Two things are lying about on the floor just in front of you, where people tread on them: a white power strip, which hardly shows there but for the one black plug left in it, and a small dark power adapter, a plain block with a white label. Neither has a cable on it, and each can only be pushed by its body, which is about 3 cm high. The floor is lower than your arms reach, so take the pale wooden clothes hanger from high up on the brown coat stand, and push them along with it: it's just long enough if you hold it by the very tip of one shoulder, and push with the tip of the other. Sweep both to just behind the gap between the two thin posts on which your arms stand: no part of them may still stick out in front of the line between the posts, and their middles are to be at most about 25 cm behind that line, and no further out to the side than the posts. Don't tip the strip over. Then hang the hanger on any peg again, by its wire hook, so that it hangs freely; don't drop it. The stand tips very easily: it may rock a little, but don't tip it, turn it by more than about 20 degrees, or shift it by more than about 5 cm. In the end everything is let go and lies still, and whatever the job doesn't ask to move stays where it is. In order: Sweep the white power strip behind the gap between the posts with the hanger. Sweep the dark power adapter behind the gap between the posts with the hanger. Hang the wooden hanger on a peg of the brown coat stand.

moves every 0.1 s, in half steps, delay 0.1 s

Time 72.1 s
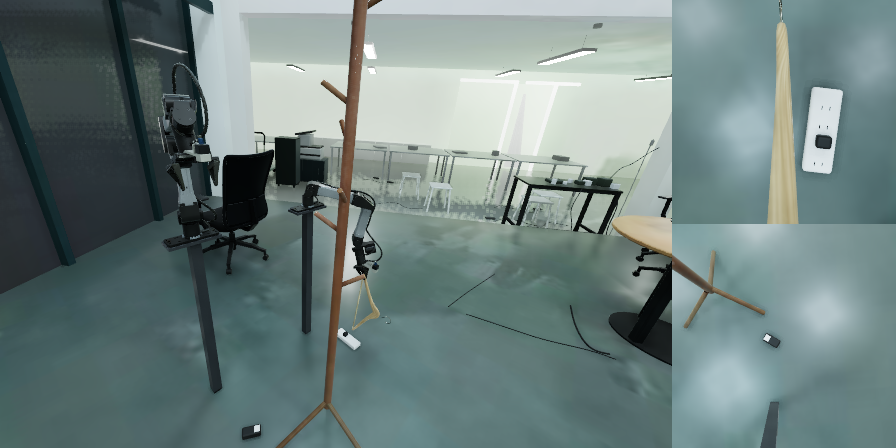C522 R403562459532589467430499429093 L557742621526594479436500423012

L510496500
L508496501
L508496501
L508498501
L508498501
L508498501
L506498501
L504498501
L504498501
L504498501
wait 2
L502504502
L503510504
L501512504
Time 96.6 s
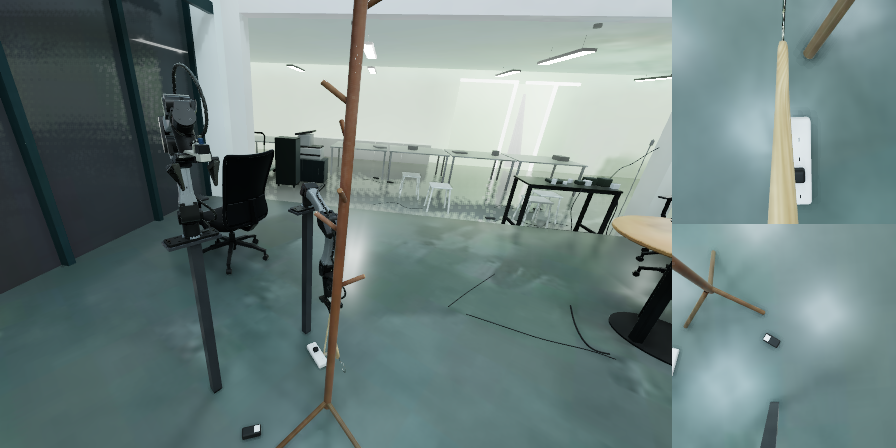C522 R403562459532589467430499429093 L507752552515596478412503453012

L421506486498498514490
L415506487497496517490
L413508487497496519490
L409508490497496521490
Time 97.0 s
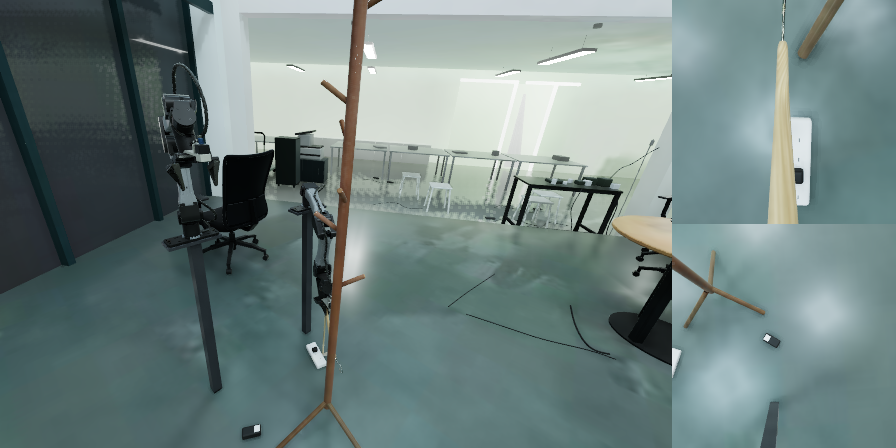C522 R403562459532589467430499429093 L501752550518596479411507454012

L409508490498496523490
L408508494498494523490
L408508496499494520490
L409508498499494520490
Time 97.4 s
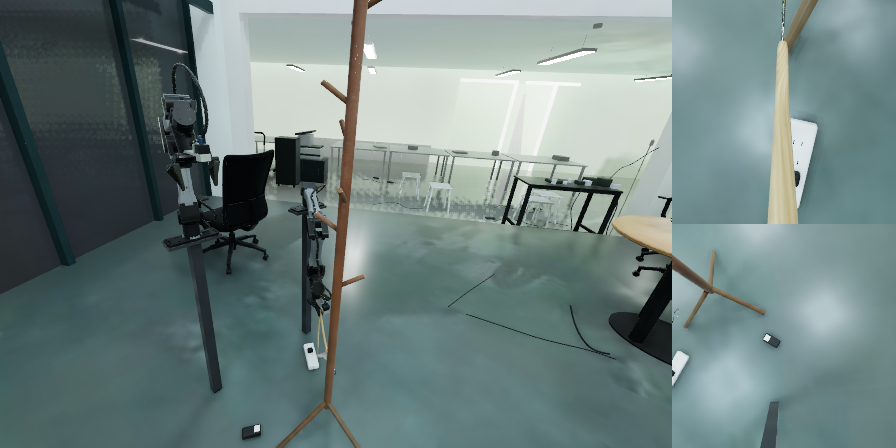C522 R403562459532589467430499429093 L492752547518596478411506455012

L413506500499494520490
L432506503499494520490
L444506507501494518490
L452506506501494516490
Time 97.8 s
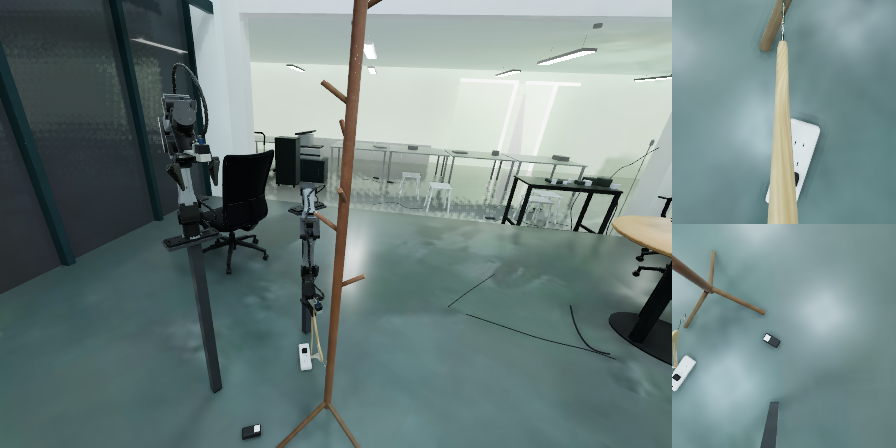C522 R403562459532589467430499429093 L484752546518596477411506454012

L464504506501496516490
L475504506501498516490
L483506509503498516490
L485506508503498516490
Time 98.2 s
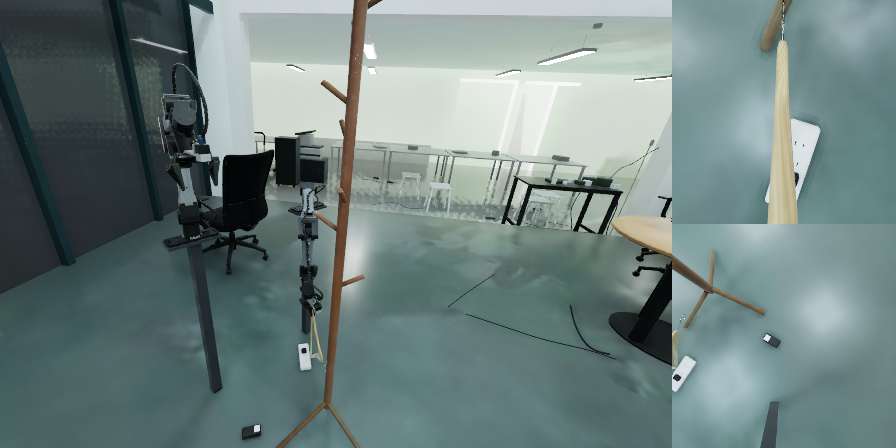C522 R403562459532589467430499429093 L484752547519596477412506453012

L489506508503500516490
L493504509503500516490
L495504509502502514490
L489504508504504514490
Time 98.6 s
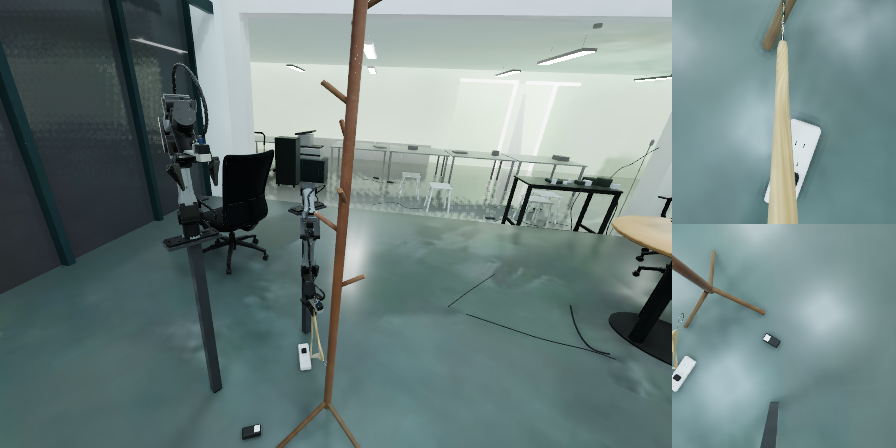C522 R403562459532589467430499429093 L485752547518596477413505451012

L483504507504504512490
L481504505504506512490
L481504505504504512490
L481504505504504512490
L481504505504504512490
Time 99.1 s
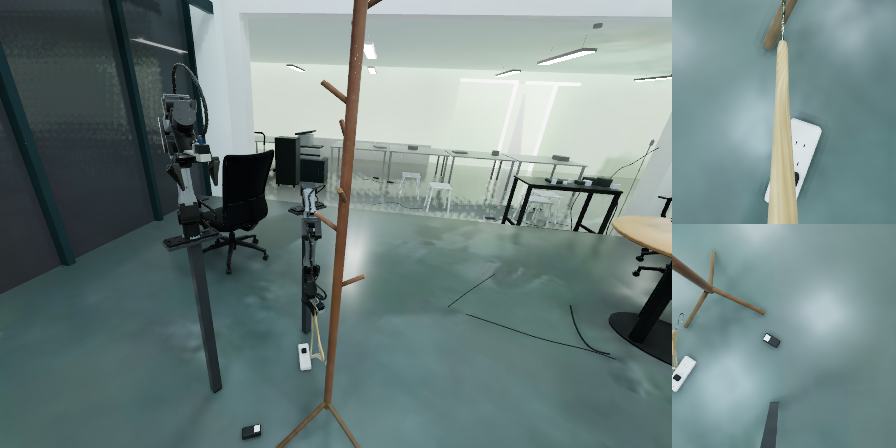C522 R403562459532589467430499429093 L486752547517596477413504451012

L481504505504504512490
L483504505502502510490
L483502505502502510490
L485502504502500510490
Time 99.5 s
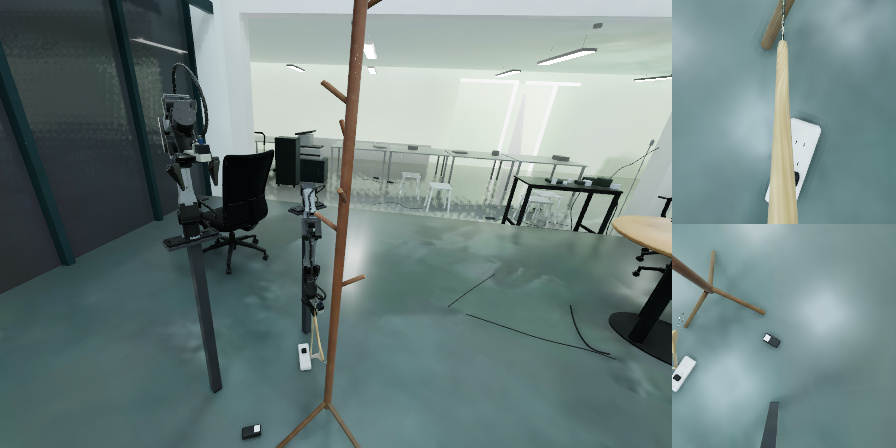C522 R403562459532589467430499429093 L486752547517596477412504453012

L485502504502500510490
L486502504501500508490
L492500501
hold
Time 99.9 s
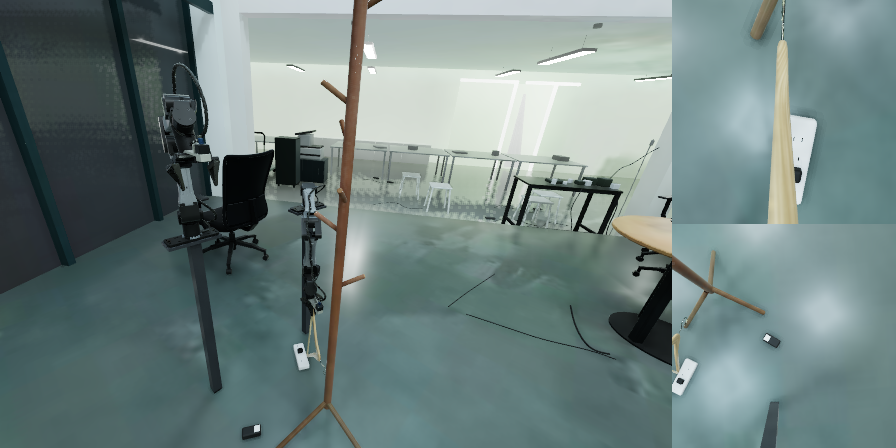C522 R403562459532589467430499429093 L484753548512597478411501454012

L503498495
L505498495
L505498495
L505498495
L505498495
L506498497
L506498497
L506498497
L504498497
L504498497
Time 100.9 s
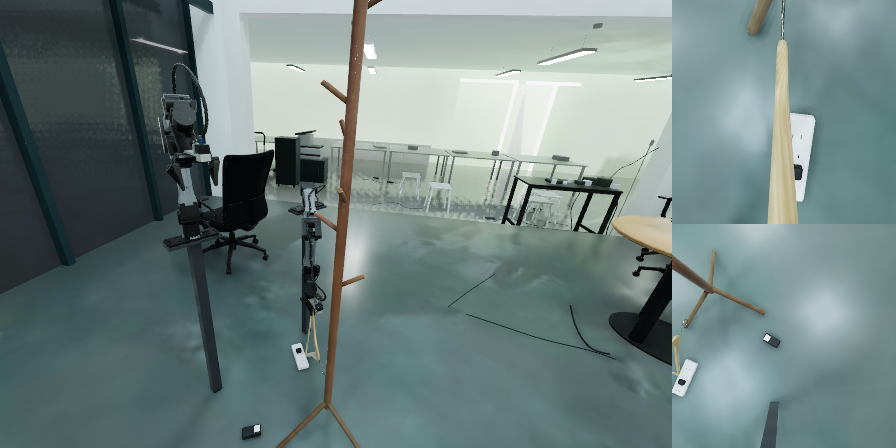C522 R403562459532589467430499429093 L483753548511597479412500453012

L504498497
L505498493499502496490
L504498489497506496490
L507496483497512496490
L510496476497516494490
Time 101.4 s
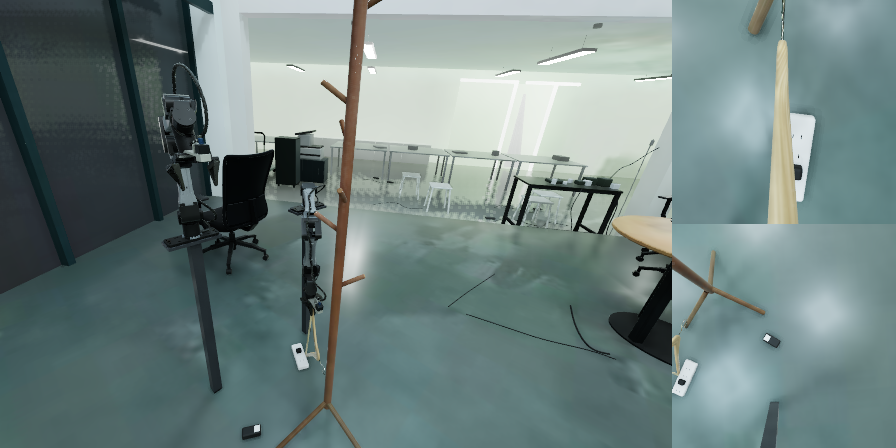C522 R403562459532589467430499429093 L483753548511597479412500453012

L511494470495522495490
L515494467495524493490
L521492464493524491490
L524492462493524491490
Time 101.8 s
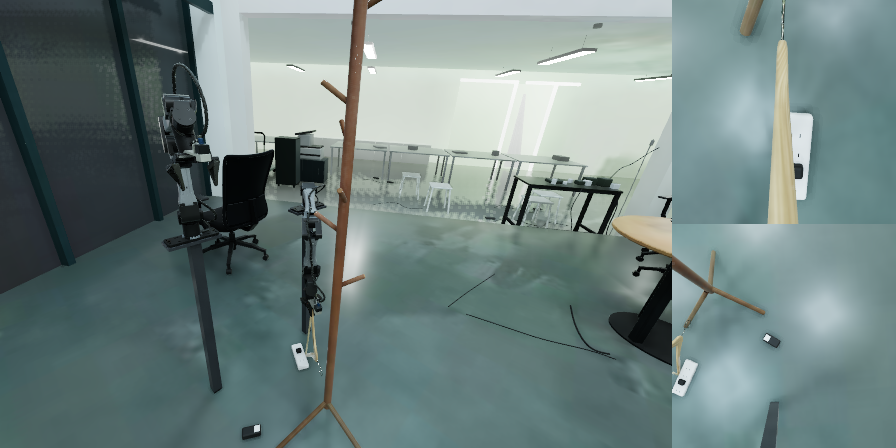C522 R403562459532589467430499429093 L483753547509597478409499459012

L519492465493520491490
L513492470493516491490
L502494475493512491490
L497494478495510493490
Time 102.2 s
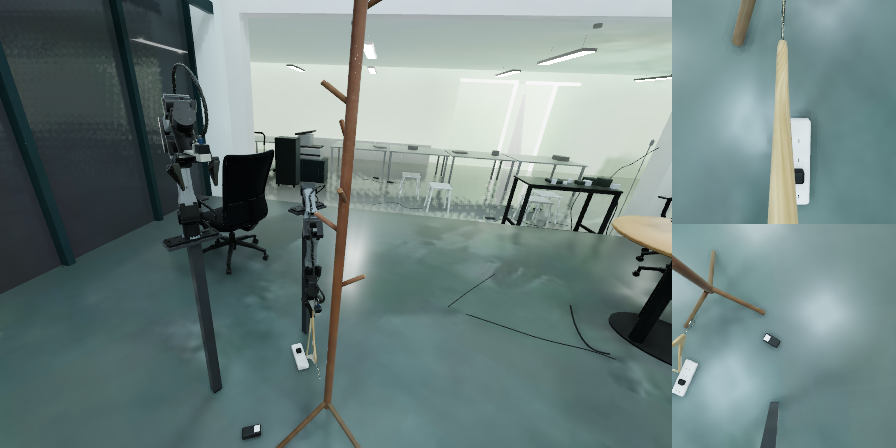C522 R403562459532589467430499429093 L483753545507597477407498464012

L490494477495508493490
L482494478493508493490
L470496478493508495490
L464496479493504495490
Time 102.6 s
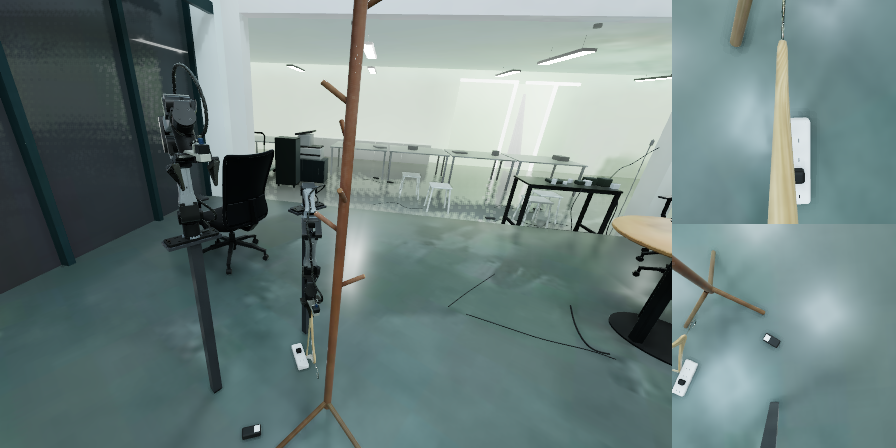C522 R403562459532589467430499429093 L481753545507597477406499467012

L456496481494502499490
L451496484494500501490
L445496484492500503490
L439496487493498505490
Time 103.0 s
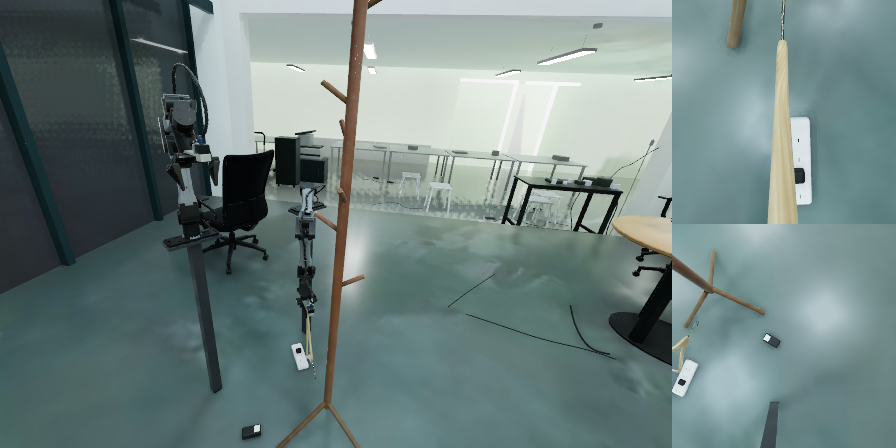C522 R403562459532589467430499429093 L476752544511597477405503469012

L435496488493498507490
L434496490493498507490
L434496492493498507490
L434496494493496507490
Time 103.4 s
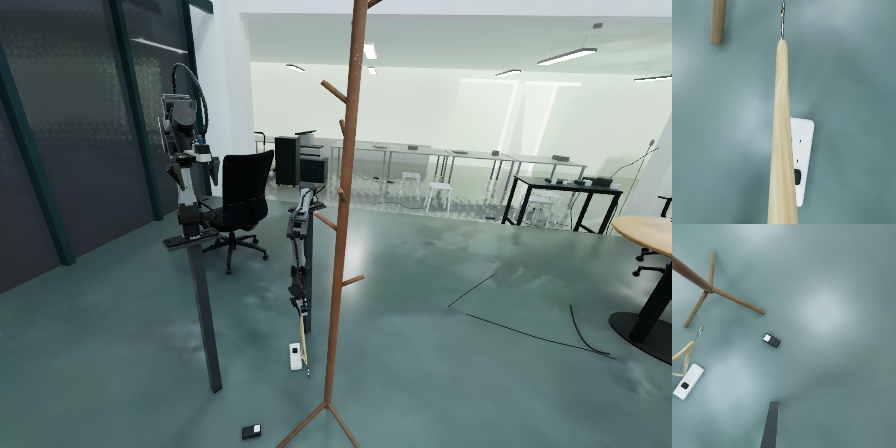C522 R403562459532589467430499429093 L468752545510596476405503470012

L437496496493496505490
L439494496493496505490
L441494495493496505490
L444494495493496505490
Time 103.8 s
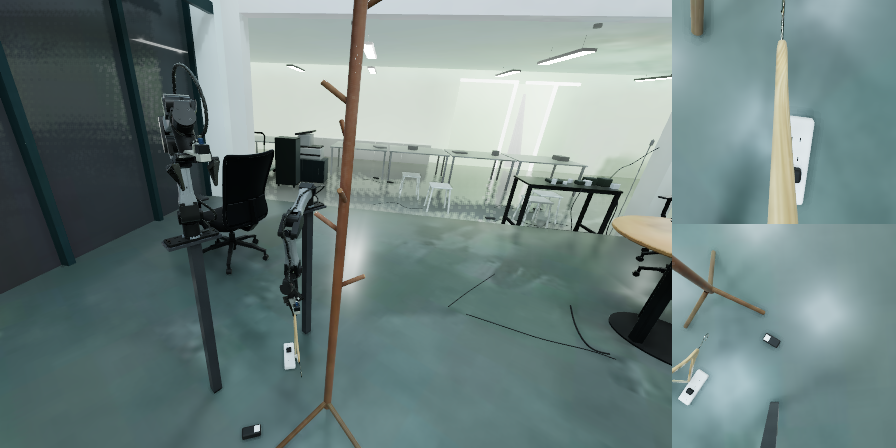C522 R403562459532589467430499429093 L459752547510596475405502470012

L458494490493496505490
L466492487492498503490
L472492488492498503490
L485492484494498501490
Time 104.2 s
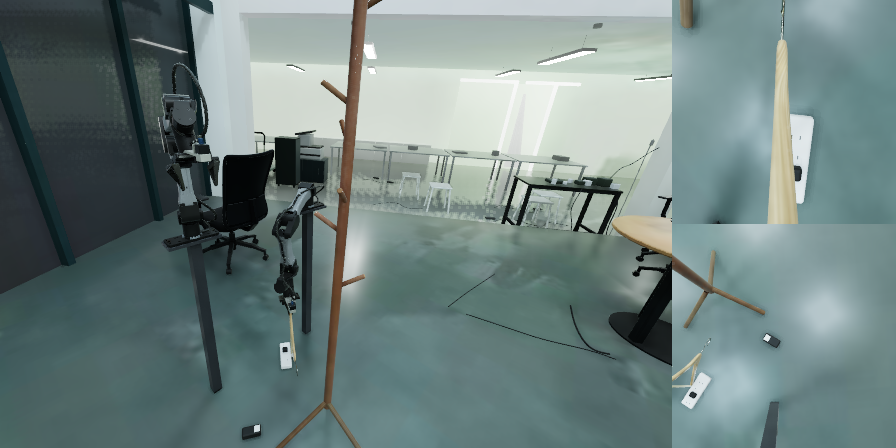C522 R403562459532589467430499429093 L454752548510596475405502469012

L495492481494500501490
L505492479
L507492479
L511492478
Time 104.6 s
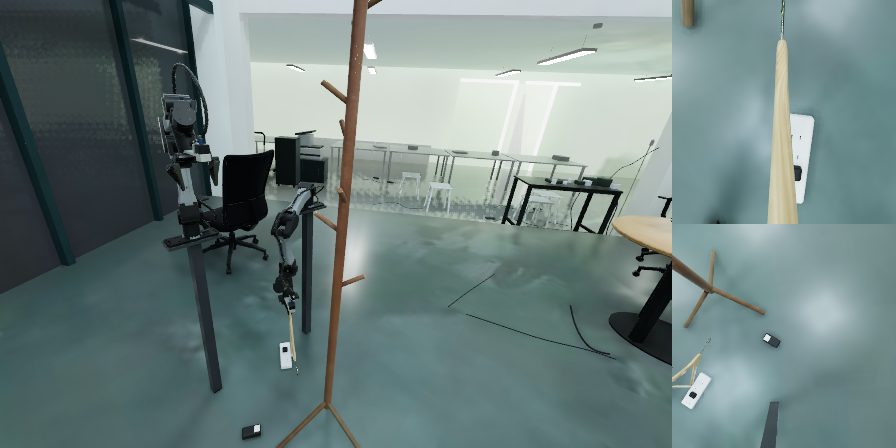C522 R403562459532589467430499429093 L454752548511596475405502468012

L514492475494502499490
L514492475494504499490
L510490476493506497490
L506490477493506497490
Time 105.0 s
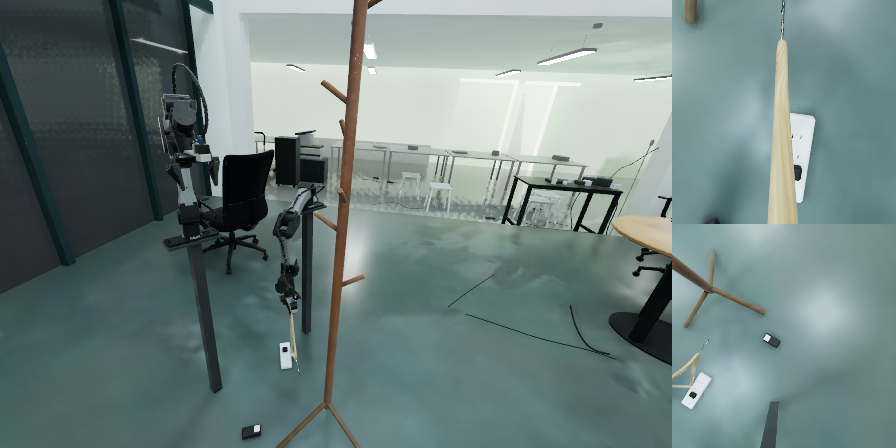C522 R403562459532589467430499429093 L456753548510596476406501466012

L504490477493506497490
L504490475493506495490
L504490475493506495490
L504490475493506495490
L504490475493504495490
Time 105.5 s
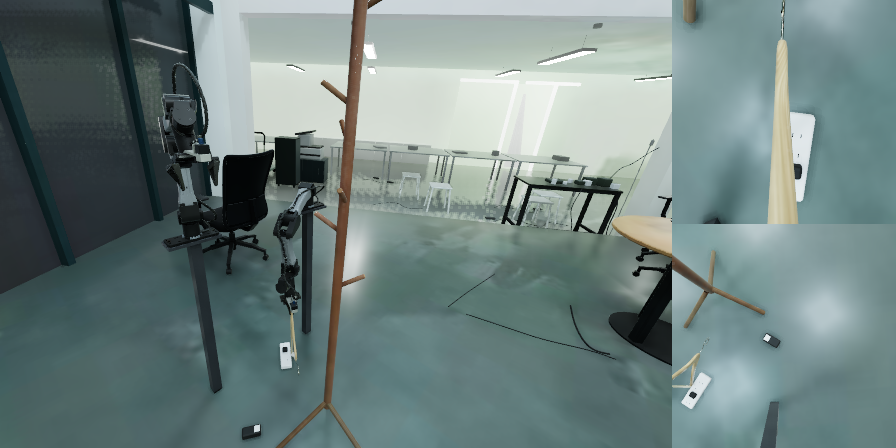C522 R403562459532589467430499429093 L456753549510597476406501467012

L504490475493502495490
L504490477493502497490
L505492479493500497490
L505492481
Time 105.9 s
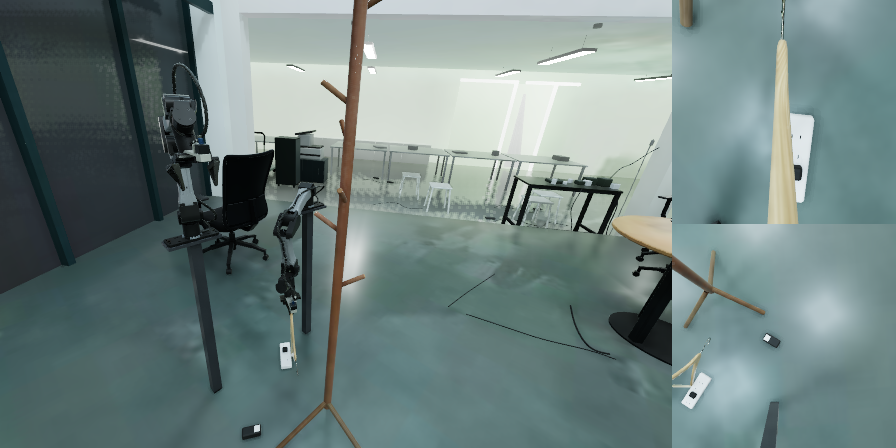C522 R403562459532589467430499429093 L456752548509596475405501469012

L502496488
L503496491
L501498494
hold
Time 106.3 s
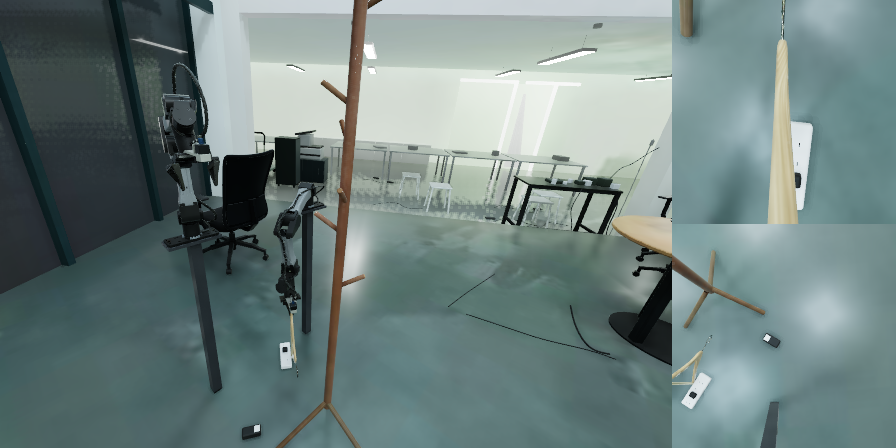C522 R403562459532589467430499429093 L456752546510596473405501469012

hold
L501502504
L501502506
L501502506
L501502506
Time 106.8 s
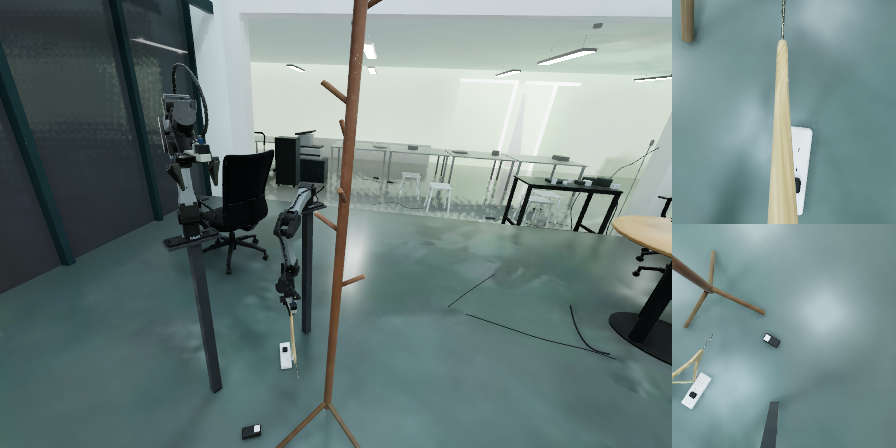C522 R403562459532589467430499429093 L456751545510595472405501469012

L501502506
L501502506
L501502506
L501502506
L501502506
L500502502502506500490
L502502498502510500490
L502502489502518498490
L503502481502524498490
L505502479502528498490
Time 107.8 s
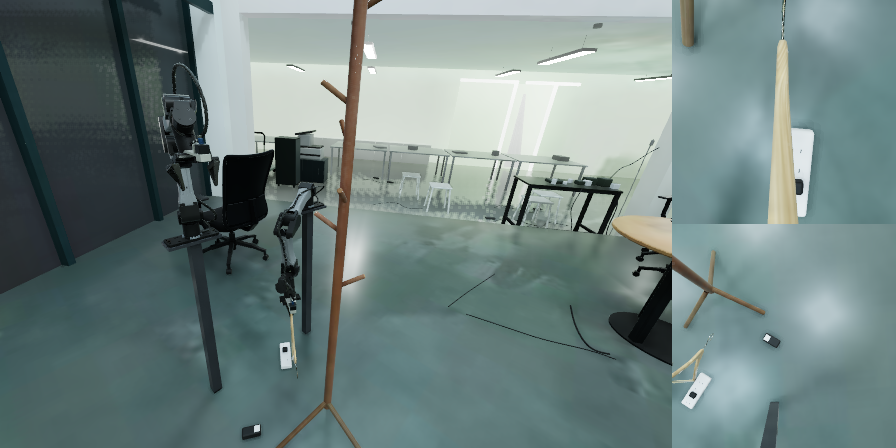C522 R403562459532589467430499429093 L456751544510595471404502472012

L506504485504530499490
L498506498506524501490
L491506507507520505490
L484506513505514507490
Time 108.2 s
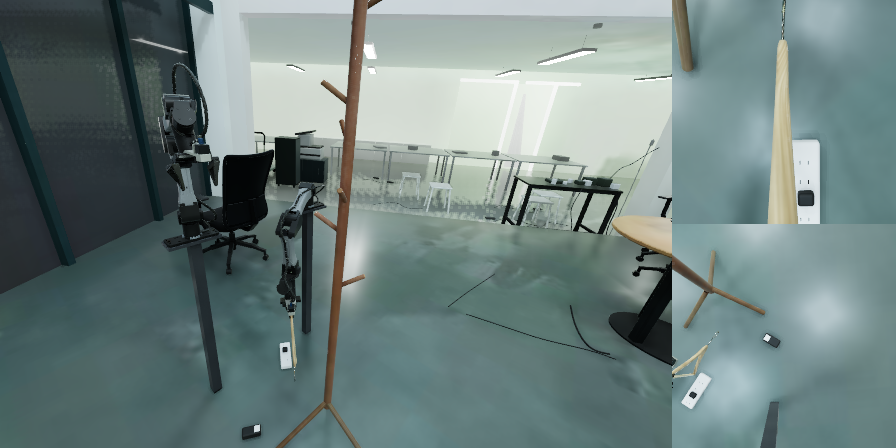C522 R403562459532589467430499429093 L457751540509595469402503482012

L478506514505510507490
L472506515505508507490
L468506517505506507490
L457506521503506508490
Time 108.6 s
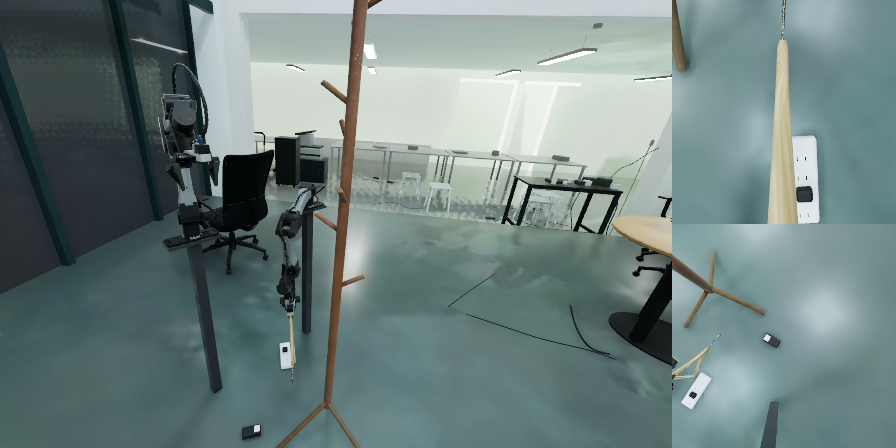C522 R403562459532589467430499429093 L456751540506595470401502485012

L451506522503504508490
L447506525503502508490
L446506527503500508490
L440506530504498512490
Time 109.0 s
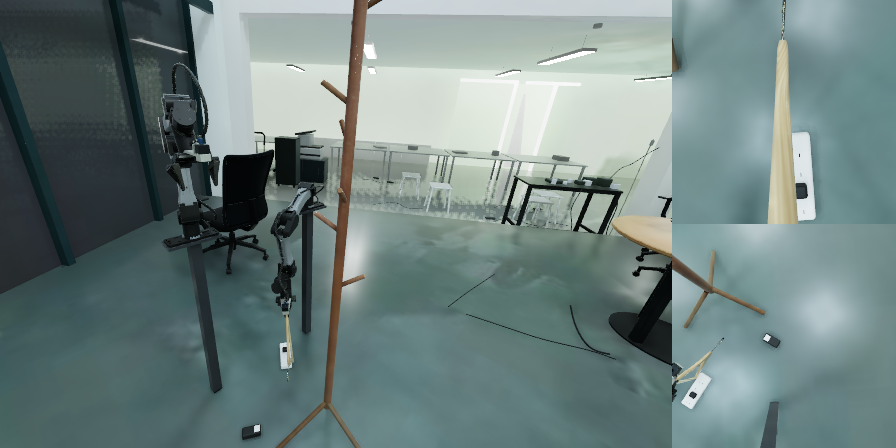C522 R403562459532589467430499429093 L450751542507595469401504487012

L436506532504498514490
L431506535504498515490
L427506536505496519490
L421506539505496521490
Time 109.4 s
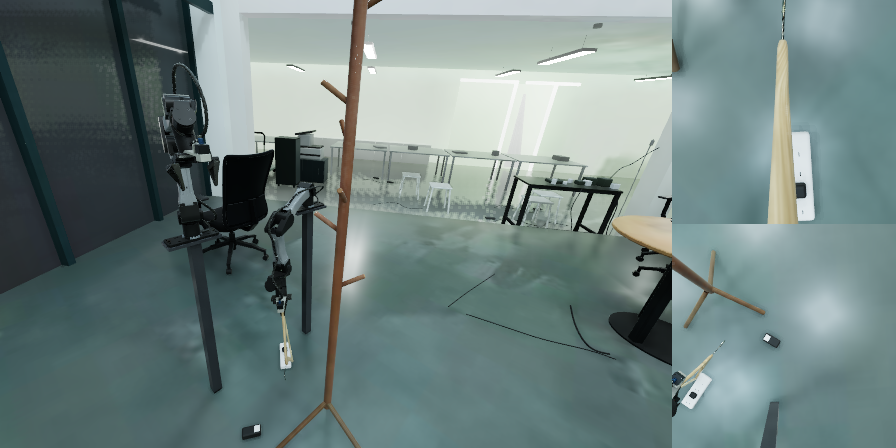C522 R403562459532589467430499429093 L445751544511594467401507488012

L421506539506496523490
L421506539506496523490
L425506538505496521490
L438506532507496521490
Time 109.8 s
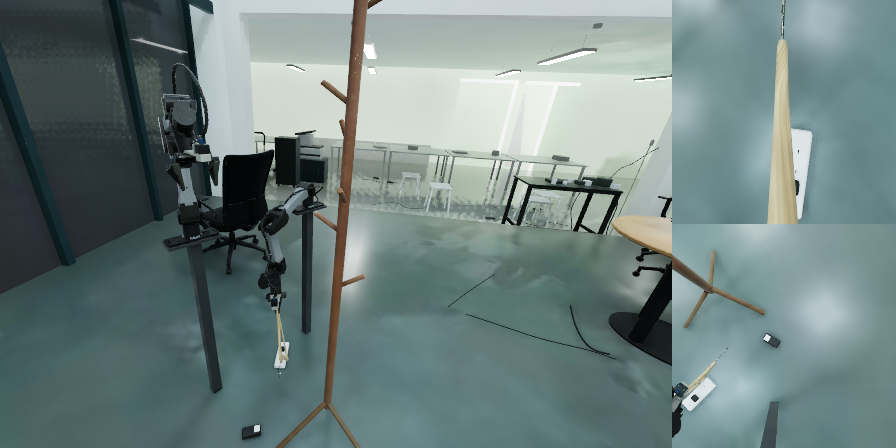C522 R403562459532589467430499429093 L437750548510594466401506488012

L450506528507496519490
L460504527507496517490
L473504521508498515490
L480504517508498515490
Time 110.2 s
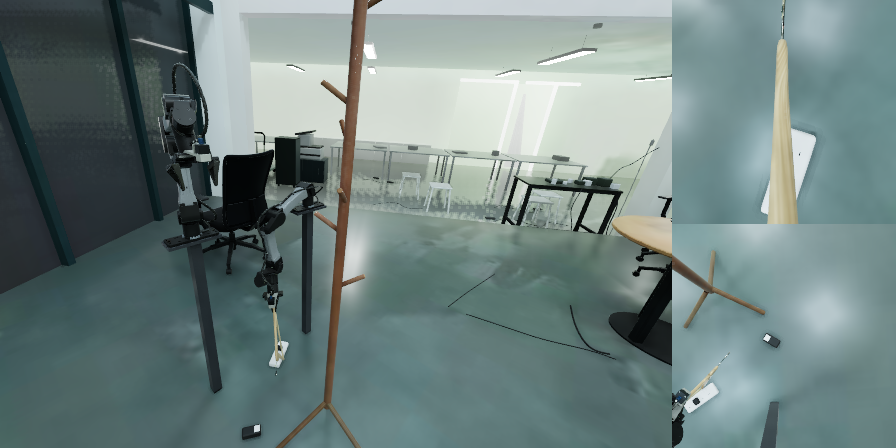C522 R403562459532589467430499429093 L433750550510593465401505487012

L488504512510500515490
L492504511510500513490
L493504509510500513490
L497504507510500513490
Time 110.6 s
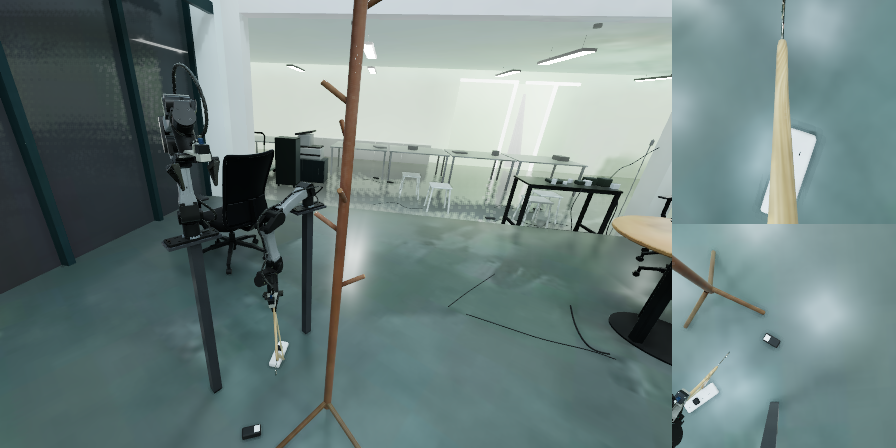C522 R403562459532589467430499429093 L434750550510593465401505487012

L499504506510502511490
L495504509510504511490
L492504511508504511490
L490504512507504509490
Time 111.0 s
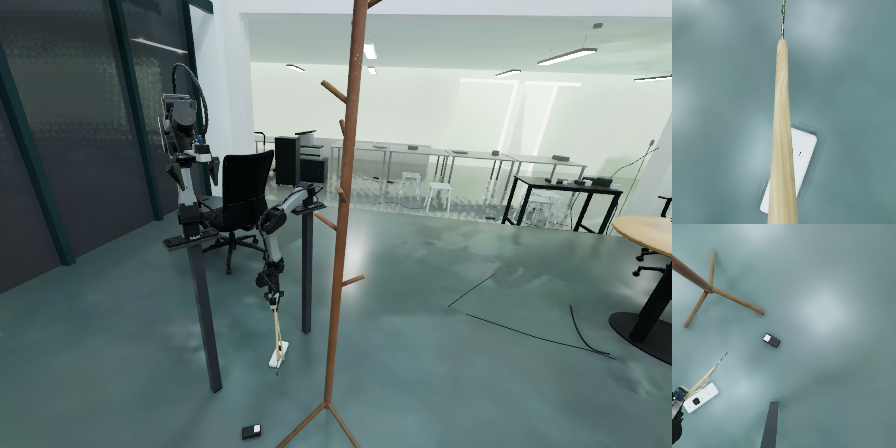C522 R403562459532589467430499429093 L435750549509594466401504485012

L487504510507504509490
L487504510507504509490
L487504508507504509490
L487504508507504509490
L487504508507502509490
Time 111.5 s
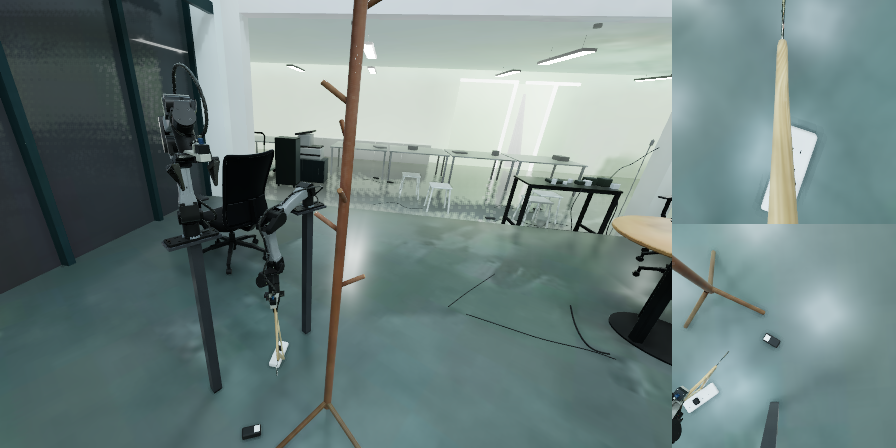C522 R403562459532589467430499429093 L435750549509594466401504486012

L487504510506502509490
L487504510505502507490
L487504510505500507490
L491502507505500505490
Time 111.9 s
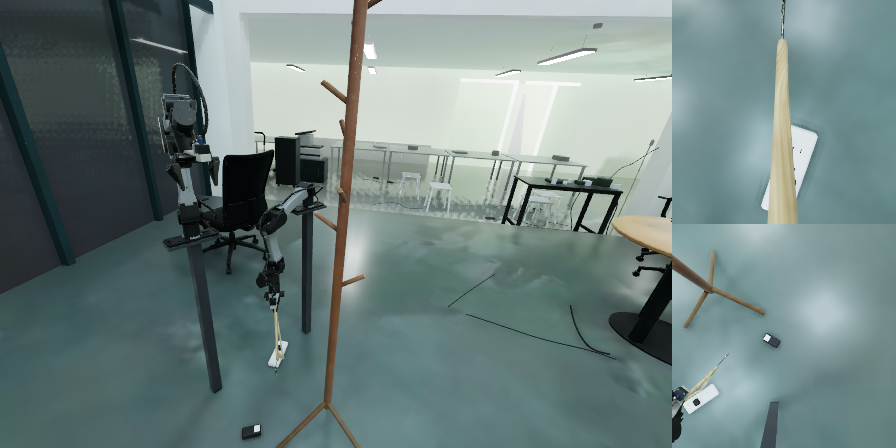C522 R403562459532589467430499429093 L435750550507594467401503487012

L493502507
L497502505
hold
hold
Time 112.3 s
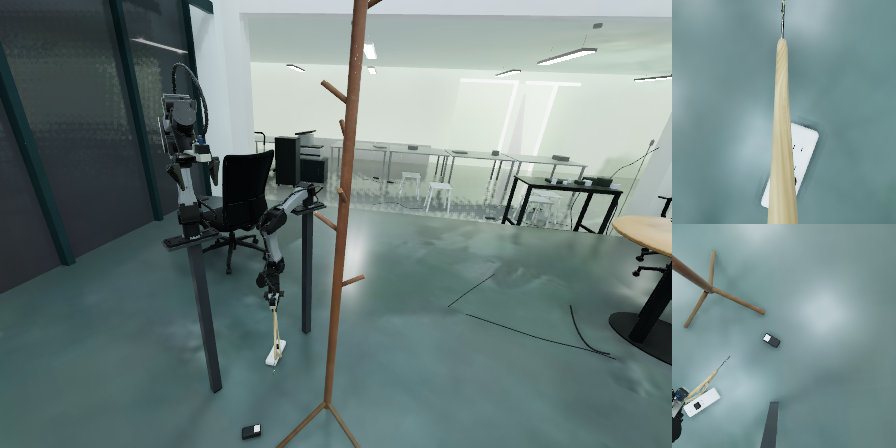C522 R403562459532589467430499429093 L434751550505595469401501488012

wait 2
L496500499498506498490
L489500498498514498490
L479500493497530496490
L466498491495544495490
L460498490495554495490
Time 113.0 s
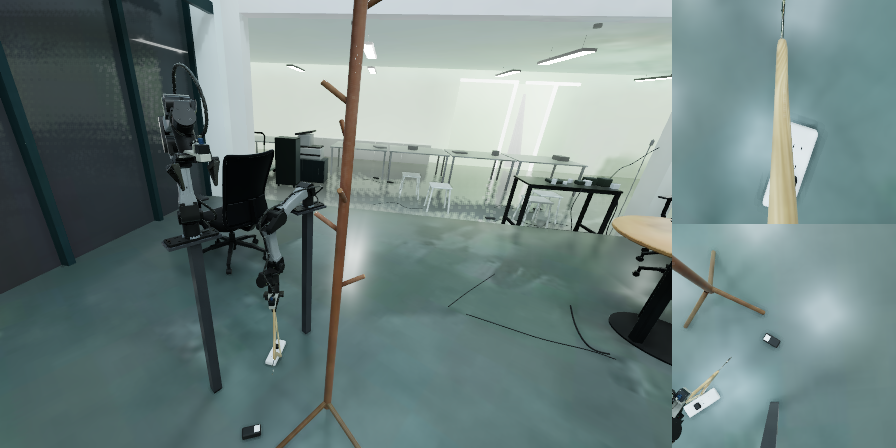C522 R403562459532589467430499429093 L433751550503595470400501493012

L458500488495560493490
L464500488493560493490
L468500487493560493490
L474500490491548495490
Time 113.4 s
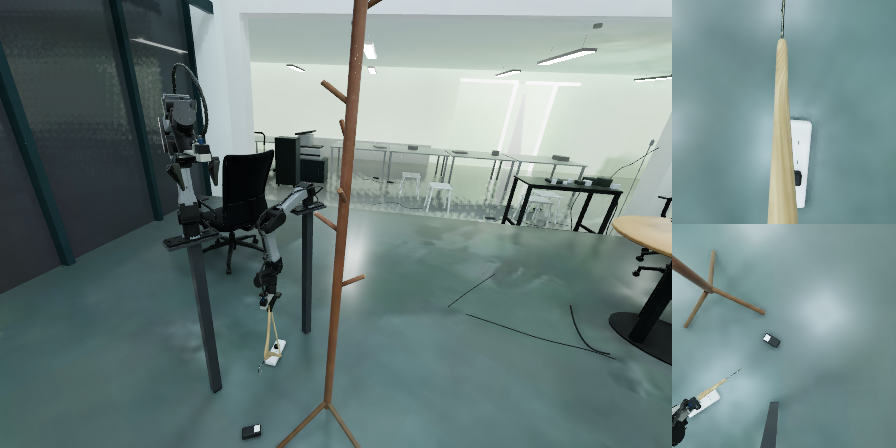C522 R403562459532589467430499429093 L427751550495596471402500517012

L478500491491538497490
L483500495492524499490
L483502497492516499490
L480502499494512501490
